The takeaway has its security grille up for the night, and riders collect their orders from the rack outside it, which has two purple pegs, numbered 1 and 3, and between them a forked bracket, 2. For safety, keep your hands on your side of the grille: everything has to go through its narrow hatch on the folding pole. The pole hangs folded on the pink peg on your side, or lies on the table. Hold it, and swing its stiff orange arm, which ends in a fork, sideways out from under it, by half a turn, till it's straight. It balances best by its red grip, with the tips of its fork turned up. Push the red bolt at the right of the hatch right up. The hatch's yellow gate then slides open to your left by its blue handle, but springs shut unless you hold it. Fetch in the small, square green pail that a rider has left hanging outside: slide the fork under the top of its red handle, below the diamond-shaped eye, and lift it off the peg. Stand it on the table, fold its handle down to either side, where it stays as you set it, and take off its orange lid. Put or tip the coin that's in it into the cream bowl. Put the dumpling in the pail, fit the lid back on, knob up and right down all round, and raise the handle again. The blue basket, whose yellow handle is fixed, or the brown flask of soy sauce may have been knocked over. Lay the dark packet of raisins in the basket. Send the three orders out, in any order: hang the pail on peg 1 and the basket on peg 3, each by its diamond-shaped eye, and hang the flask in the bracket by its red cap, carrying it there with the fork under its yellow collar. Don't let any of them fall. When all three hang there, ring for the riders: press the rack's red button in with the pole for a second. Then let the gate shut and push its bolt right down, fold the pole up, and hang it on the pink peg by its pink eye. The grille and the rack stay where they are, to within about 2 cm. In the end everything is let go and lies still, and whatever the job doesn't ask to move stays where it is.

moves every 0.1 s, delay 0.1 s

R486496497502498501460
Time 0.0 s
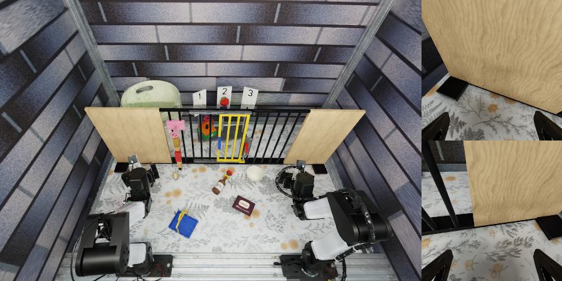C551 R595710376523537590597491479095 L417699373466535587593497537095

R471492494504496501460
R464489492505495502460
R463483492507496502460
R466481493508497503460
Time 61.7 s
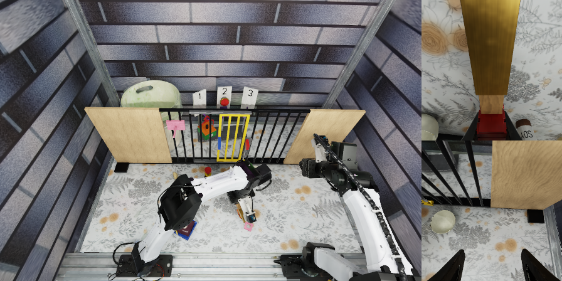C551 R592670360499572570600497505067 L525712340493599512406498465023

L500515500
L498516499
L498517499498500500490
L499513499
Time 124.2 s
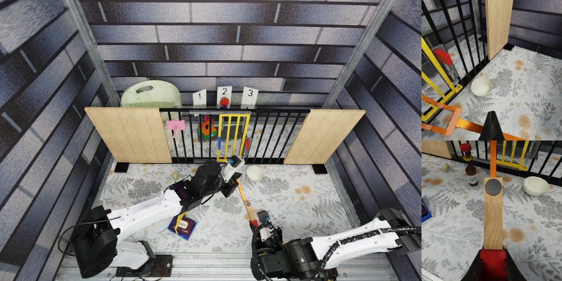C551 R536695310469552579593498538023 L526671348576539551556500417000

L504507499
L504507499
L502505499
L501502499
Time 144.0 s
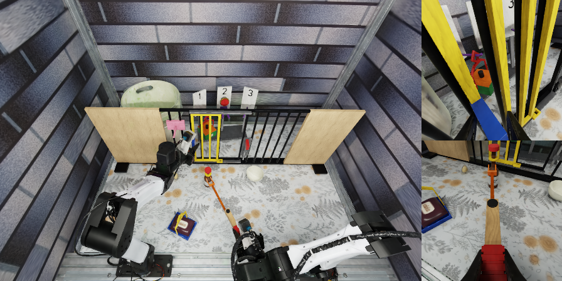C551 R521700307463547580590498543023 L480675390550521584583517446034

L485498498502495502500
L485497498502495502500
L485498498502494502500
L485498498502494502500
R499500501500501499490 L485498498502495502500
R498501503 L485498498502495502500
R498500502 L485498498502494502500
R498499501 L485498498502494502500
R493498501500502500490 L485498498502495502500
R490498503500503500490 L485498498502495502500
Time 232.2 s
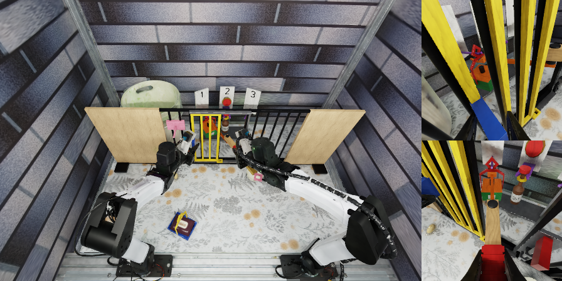C551 R522672378456546577587499550023 L480675390550521584582517446034

L485498498502494502500
L485498498502495502500
L485498498502494502500
L485498498502494502500
L485498498501495502500
L485498498502494502500
R502502499 L485498498502494502500
R503503496 L485498498502494502500
R505502492 L485498498501494502500
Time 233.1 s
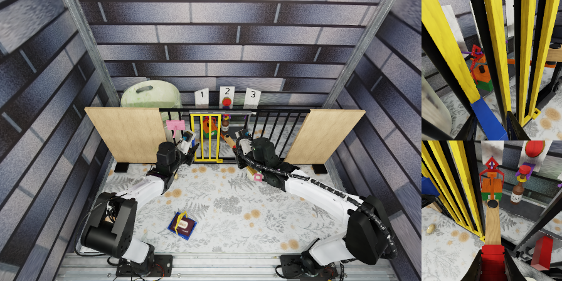C551 R522672378456545578587499550023 L480675390550521584582517446034

R507502489 L485498498502494502500
R507500487 L485498498502494502500
R507501487 L485498498502494502500
R508502488 L485498498502494502500
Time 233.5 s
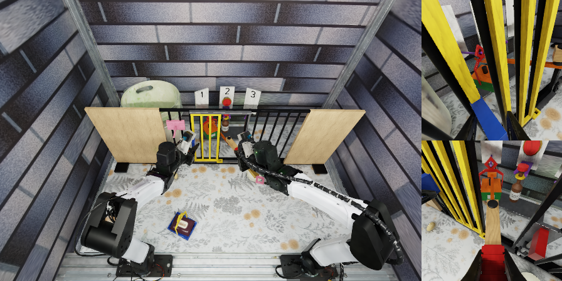C551 R524672375456545578587498549023 L480675390550521584582517446034

R509503488499501500490 L485498498501494502500
R507504489 L485498498501494502500
R504504489498502500490 L485498498502495502500
R501504490498503500490 L485497498502495502500
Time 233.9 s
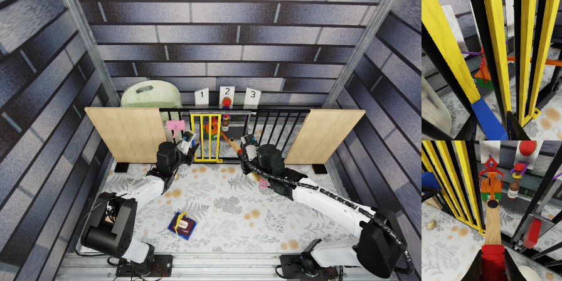C551 R527672372457544579588498548023 L480675390550521584582517446034

R499505489497503499490 L485498498501494502500
R499505489497504499490 L485498498502494502500
R501506490497504499490 L485498498502494502500
R503507489497504499490 L485498498501494502500
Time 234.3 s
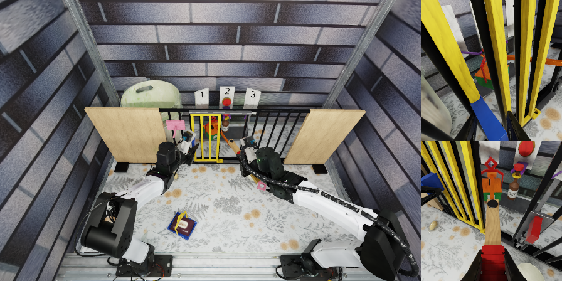C551 R525671370459542581589499546023 L480675390550521584582517446034

R504509490496504498490 L485498498502494502500
R503510489496504497490 L485498498501494502500
R502511489495504497490 L485498498502494502500
R503512489495504497490 L485498498502495502500
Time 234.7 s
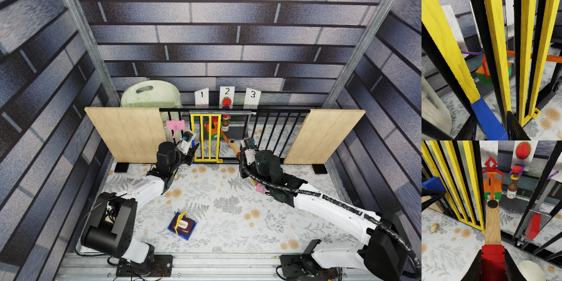C551 R525669367461541583590500543023 L480675390550521584582517446034

R504514489495505496490 L485498498501494502500
R505514489495505496490 L485498498502494502500
R505515489494505495490 L485498498502494502500
R505515489494505495490 L485498498502495502500
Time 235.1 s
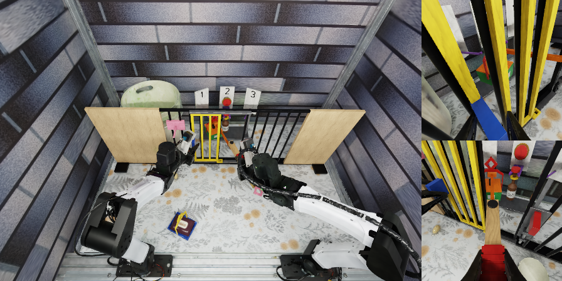C551 R524669365463540584592500540023 L480675390550521584582517446034

R506515489494505495490 L485498498502495502500
R505514489495505495490 L485498498502494502500
R505512490495505496490 L485498498501494502500
R505512490495505496490 L485498498502494502500
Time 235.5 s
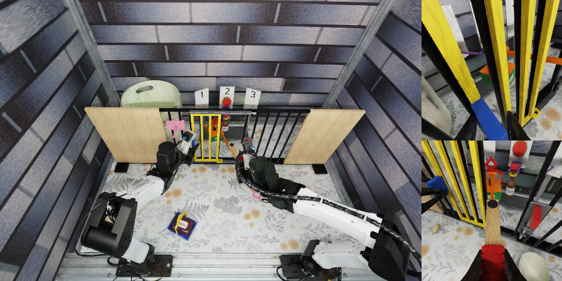C551 R523669363466541585593500537023 L480675390550521584582517446034

R506512491495505495490 L485498498502495502500
R506512491495505495490 L485498498502495502500
R506511491496505495490 L485498498502495502500
R505510491496505495490 L485497498502494502500
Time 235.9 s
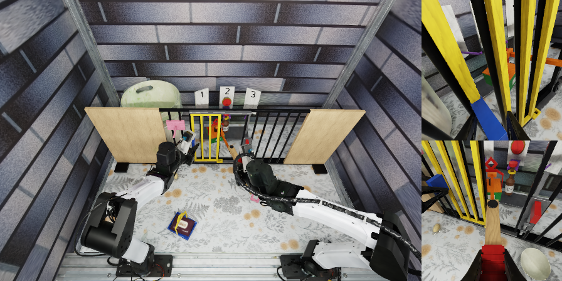C551 R523670360469541586594501534023 L480675390550521584582517446034

R505509492496505495490 L485498498502494502500
R506509492496505495490 L485498498502494502500
R506508493496506495490 L485498498502494502500
R505507493496506495490 L485498498502495502500
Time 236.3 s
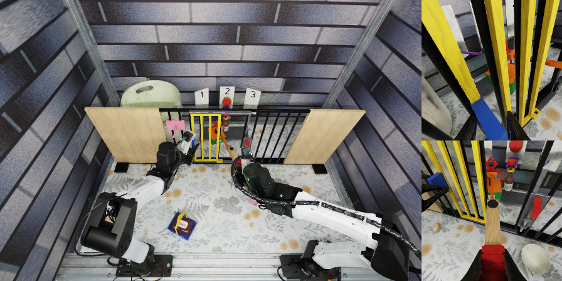C551 R522670358471542586595501531023 L480675390550521584582517446034

R504507494496506495490 L485498498501495502500
R504505495496506495490 L485498498501494502500
R503505495497506495490 L485498498502494502500
R503506496497506494490 L485498498502494502500
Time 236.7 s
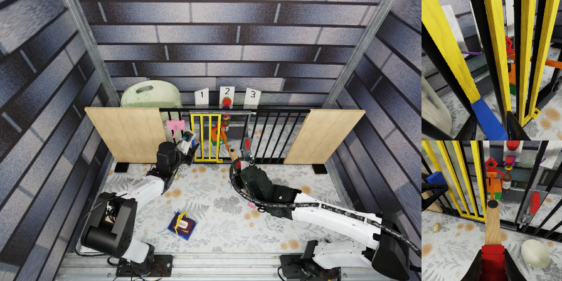C551 R522670356474542587596502528023 L480675390550521584582517446034

R503508496496506494490 L485498498501495502500
R503509497496507493490 L485498498502495502500
R503510497496507493490 L485498498502494502500
R503511497496507493490 L485498498502494502500
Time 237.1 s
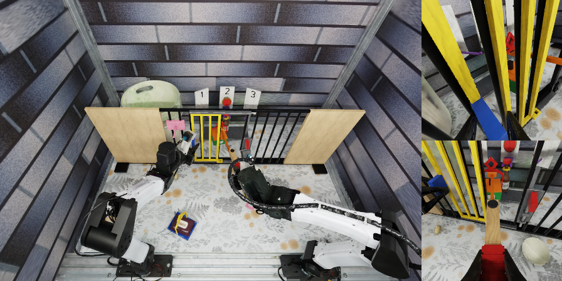C551 R521669355477542588597503524023 L480675390550521584582517446034

R504511496496507492490 L485498498502494502500
R504510497496507492490 L485498498502495502500
R504509497496507492490 L485498498502495502500
R504510498497508492490 L485498498501494502500
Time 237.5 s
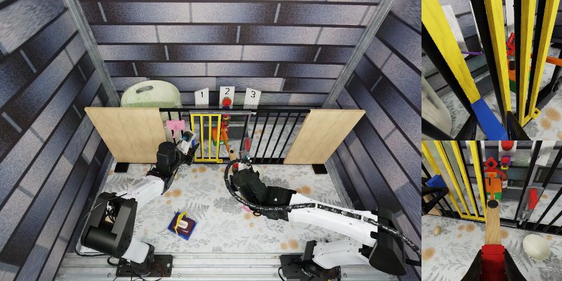C551 R520669354480542588598504520023 L480675390550521584582517446034

R505510498497508492490 L485498498502494502500
R505511498497508491490 L485498498502494502500
R506510498496508491490 L485498498502494502500
R506510498497508491490 L485498498501495502500
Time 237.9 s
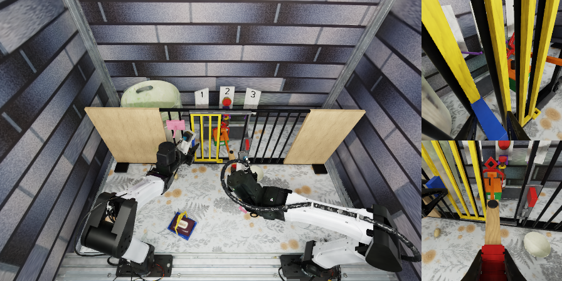C551 R519669353484543589599505515023 L480675390550521584582517446034

R506510498497508491490 L485498498502494502500
R507511498497508490490 L485498498502494502500
R507511499497508490490 L485498498502495502500
R507510499497509490490 L485498498501494502500
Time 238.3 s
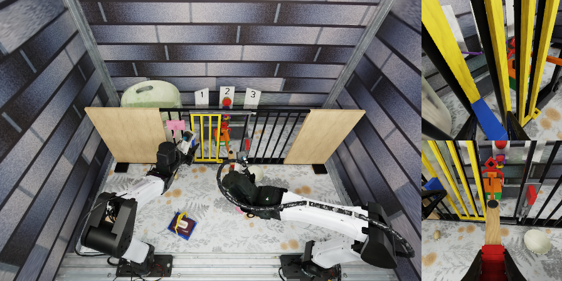C551 R518669353488543589599506511023 L480675390550521584582517446034

R508509499497509490490 L485498498501494502500
R508509499497508489490 L485498498502494502500
R509510499497508489490 L485498498502494502500
R510511499498507489490 L485498498501495502500
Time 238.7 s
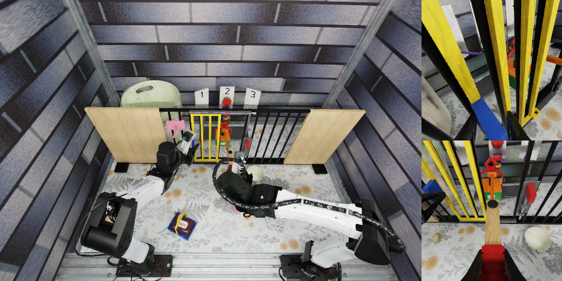C551 R516669353492544589600507506023 L480675390550521584582517446034

R511511499498506488490 L485498498502494502500
R511510498498505488490 L485498498502494502500
R511509499498504488490 L485498498501494502500
R510508499498504488490 L485498498501494502500
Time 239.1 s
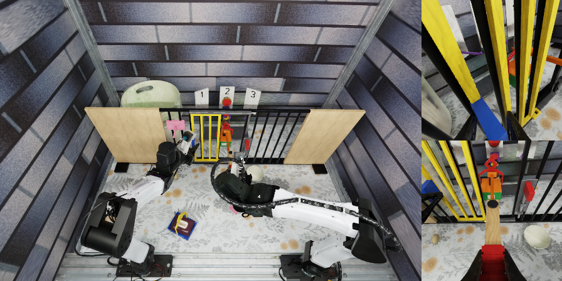C551 R516669353495545589600507503023 L480675390550521584582517446034

R510509498498503489490 L485498498502495502500
R510508498498502490490 L485498498501494502500
R509507497498501493490 L485498498502494502500
R507505498499500495490 L485498498502494502500
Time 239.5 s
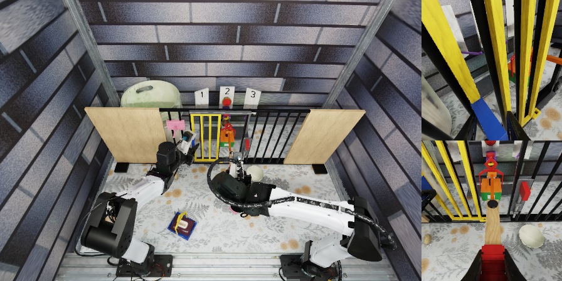C551 R518670353500545589600500500023 L480675390550521584582517446034

R504503499499500497490 L485498498502494502500
R502502499 L485498498502495502500
R501501500 L485498498502494502500
R500501500 L485498498502494502500
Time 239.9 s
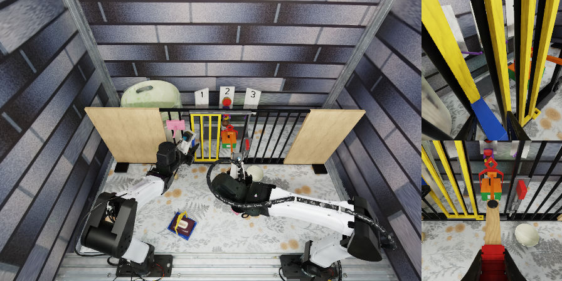C551 R519671352502546589600497500023 L480675390550521584582517446034

L485498498501494502500
L485498498502495502500
R502501494 L485498498502495502500
R504501489500501500490 L485498498501494502500
R504501484 L485498498502495502500
R505501482 L485498498502494502500
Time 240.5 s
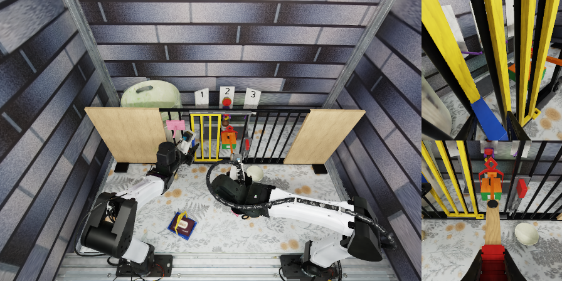C551 R519672351501546589600496500023 L480675390550521584582517446034

R507500483 L485498498502494502500
R508498484 L485498498502494502500
R508497485 L485498498501494502500
R509496485 L485498498502494502500
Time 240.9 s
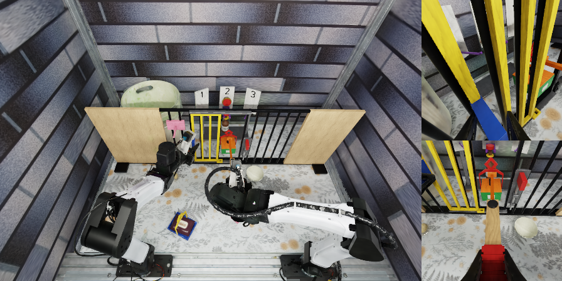C551 R518673345501547588600496501023 L480675390550521584582517446034

R509494485501503501490 L485498498502495502500
R509494485501503501490 L485498498502494502500
R508492485501503501490 L485498498501494502500
R508492486502502501490 L485498498501495502500
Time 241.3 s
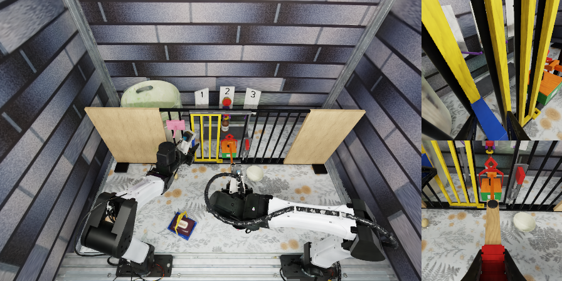C551 R518673340502548588600496501023 L480675390550521584582517446034

R508493487502502501490 L485498498502495502500
R509495487502502500490 L485498498502494502500
R509495487502503500490 L485498498502494502500
R509494487502503500490 L485498498501494502500
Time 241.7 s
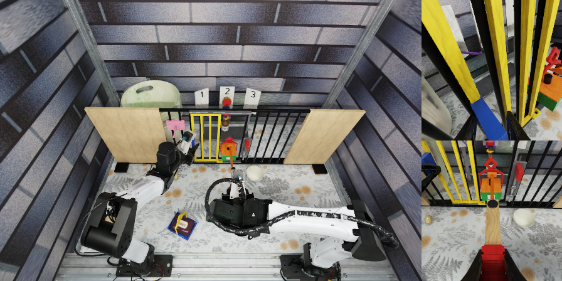C551 R518673336501547588600497501023 L480675390550521584582517446034

R508494488502503500490 L485498498501495502500
R509496489502503498490 L485498498502494502500
R509498489501502497490 L485498498502494502500
R508499489501502497490 L485498498501494502500
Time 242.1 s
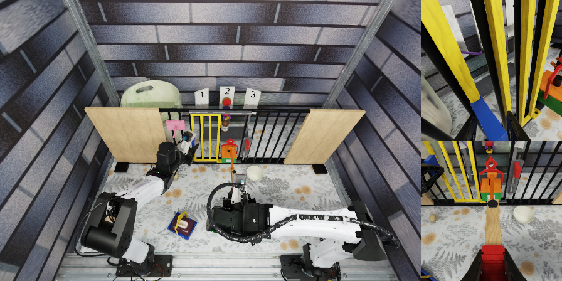C551 R519671331500547588600500500023 L480675390550521584582517446034

R508499488502502496490 L485498498502494502500
R508499488502502496490 L485498498502495502500
R509499489502502496490 L485498498502494502500
R510499489502502496490 L485498498502494502500
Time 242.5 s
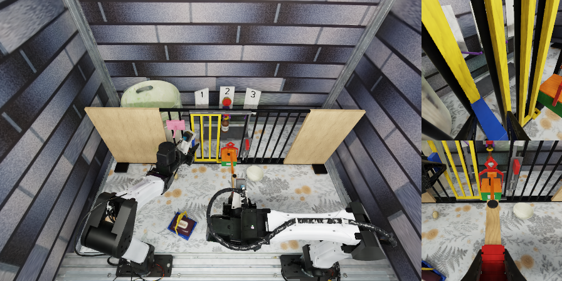C551 R518671326499548588600501500023 L480675390550521584582517446034

R509498490502502496490 L485498498501494502500
R507498489503502496490 L485498498501494502500
R500499489503499497490 L485498498502494502500
R495500489503497498490 L485498498501495502500
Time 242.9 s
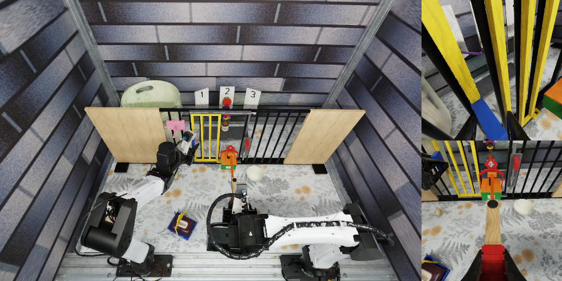C551 R518671323499548588600503500023 L480675390550521584582517446034

R493505488503492498490 L485498498502494502500
R491510488503489499490 L485498498502494502500
R492517487504485499490 L485498498501495502500
R493518486504483499490 L485498498502494502500
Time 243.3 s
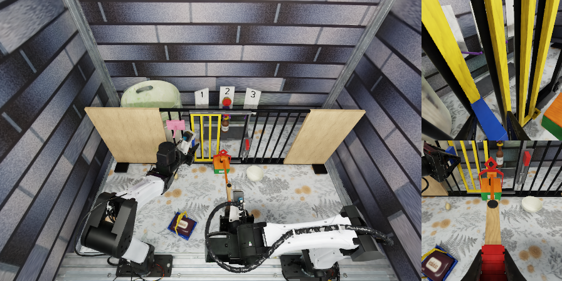C551 R514674318491547588600504508023 L480675390550521584582517446034

R493515486503482500490 L485498498502495502500
R489513486503482502490 L485498498502495502500
R489516486502482502490 L485498498502494502500
R490519485502482501490 L485498498502494502500
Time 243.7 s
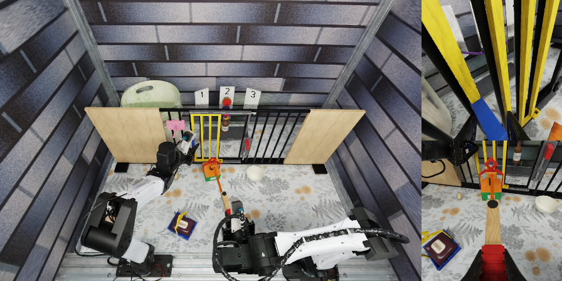C551 R512680314475545586597504526023 L480675390550521584582517446034

R491520485501482501490 L485498498502494502500
R491518486500484501490 L485498498502494502500
R491515487499486501490 L485498498502494502500
R491509490498490502490 L485498498502494502500
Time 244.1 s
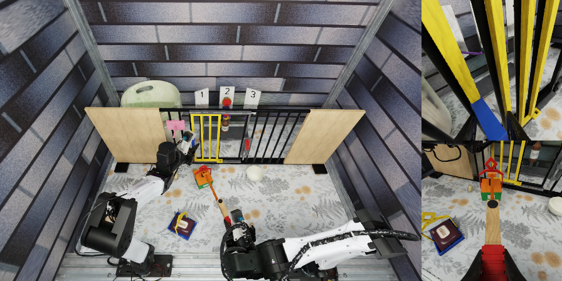C551 R512686310463543583592502540023 L480675390550521584582517446034

R492508491498491502490 L485498498501494502500
R494508492498492502490 L485498498502495502500
R496510492498491501490 L485498498502494502500
R496511491498491501490 L485498498502494502500
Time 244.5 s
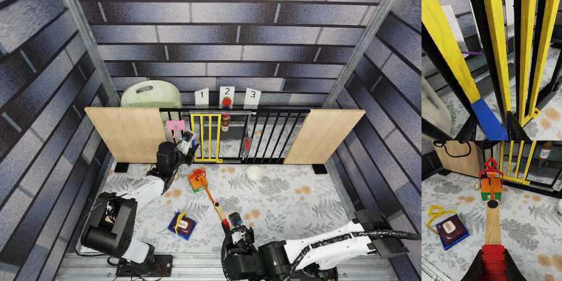C551 R510688308458542580589502546023 L480675390550521584582517446034

R496509492498492501490 L485498498502494502500
R495507492497492502490 L485498498502494502500
R495507492497493502490 L485498498502494502500
R496505493497494502490 L485498498501495502500
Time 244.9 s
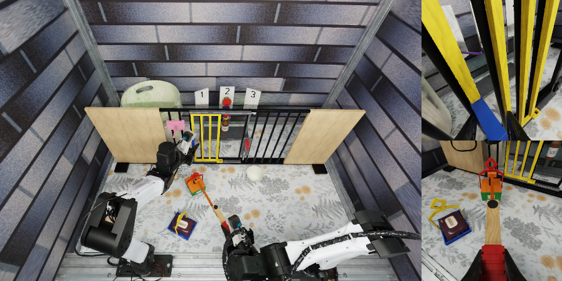C551 R509691307454542578587502550023 L480675390550521584582517446034

R497504494497495502490 L485498498502495502500
R497504495497495502490 L485498498502494502500
R498504495498496501490 L485498498502494502500
R499504496498496501490 L485498498502494502500
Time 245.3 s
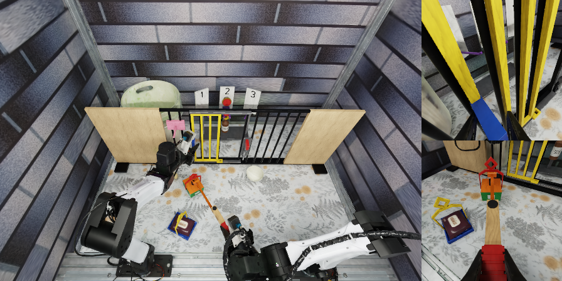C551 R509691307452542577585502552023 L480675390550521584582517446034

R499503496498497501490 L485498498501494502500
R499503496498497501490 L485498498502494502500
R499501497 L485498498501495502500
R499501498 L485498498501494502500
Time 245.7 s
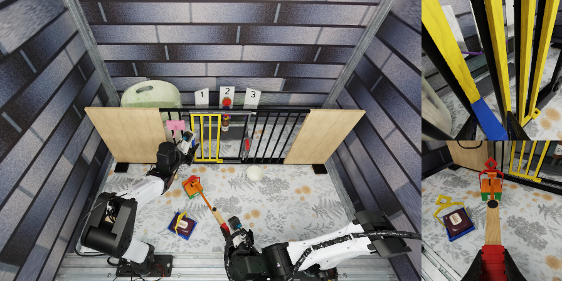C551 R509692306450543575584503554023 L480675390550521584582517446034

L485498498502494502500
L485498498502495502500
L485498498501494502500
L485498498501494502500
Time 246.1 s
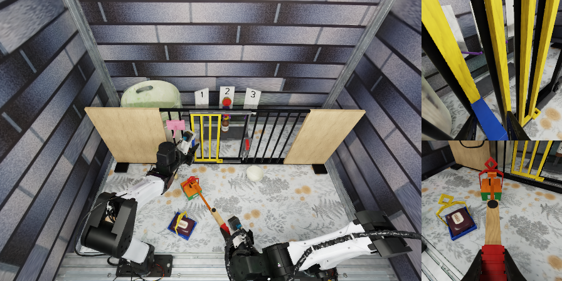C551 R508692305449543575584504555023 L480675390550521584582517446034

L485498498502495502500
R500505500500500498490 L485498498502494502500
R499509500500500496490 L485498498502494502500
R499514500501500494490 L485498498501494502500
R498518500501500493490 L485498498501494502500
R498519500501500492490 L485498498502494502500
R498516500501500493490 L485498498502494502500
R498513500501500494490 L485498498501494502500
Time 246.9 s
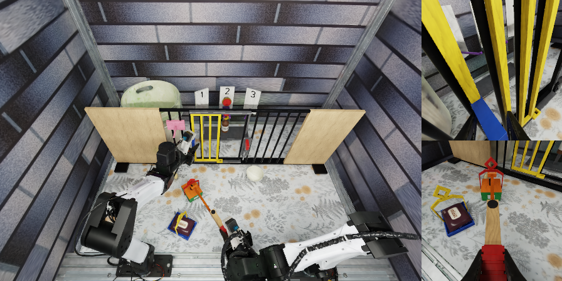C551 R508696305451545575584500555023 L480675390550521584582517446034

R498512500501501495490 L485498498501494502500
R498512500501501495490 L485498498502494502500
R498513500501501494490 L485498498502494502500
R498509500501501496490 L485498498502495502500
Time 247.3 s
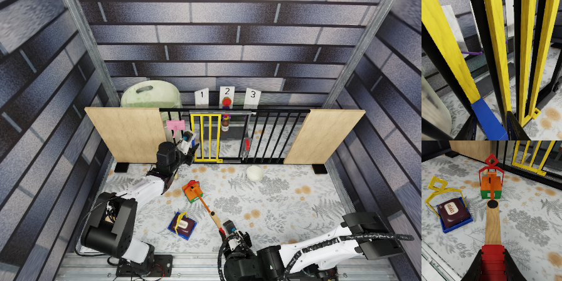C551 R508699305453547575583496555023 L480675390550521584582517446034

R498505500501501497490 L485498498501494502500
R498502501 L485498498502494502500
R499501501 L485498498502494502500
R499501501 L485498498502495502500
R499501501 L485498498502494502500
L485498498502494502500
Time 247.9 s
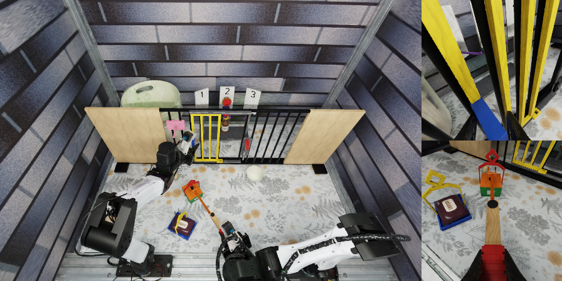C551 R508701305454548575583494555023 L480675390550521584582517446034

L485498498502494502500
L485498498501494502500
R502500501 L485498498502494502500
R502501501 L485498498502494502500
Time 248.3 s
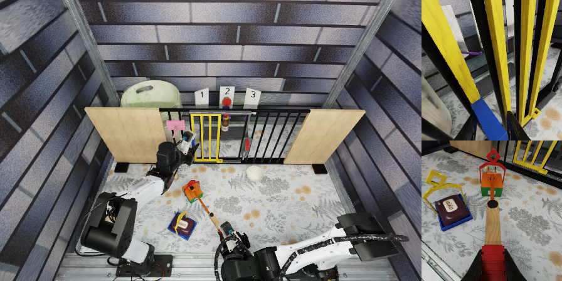C551 R507701305454548575583493555023 L480675390550521584582517446034

L485498498502494502500
L485498498502494502500
L485498498502495502500
L485498498501495502500
